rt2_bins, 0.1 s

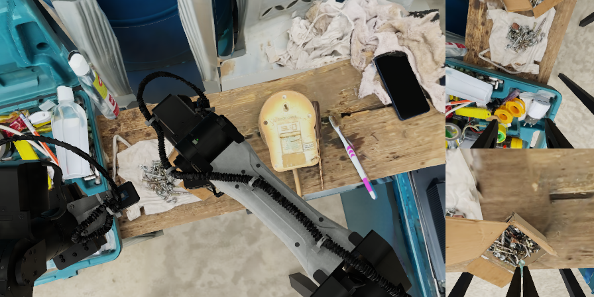R 349 -32 69, 0 0 -100, -3 -100 0, 3. L 310 172 175, 22 -16 -96, -95 -27 -17, 50. Camera 245 -28 818, 19 -4 -98, -22 -98 0

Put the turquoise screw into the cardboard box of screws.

0 128 128 124 128 128 128 255 128 128 128 128 128 128 119
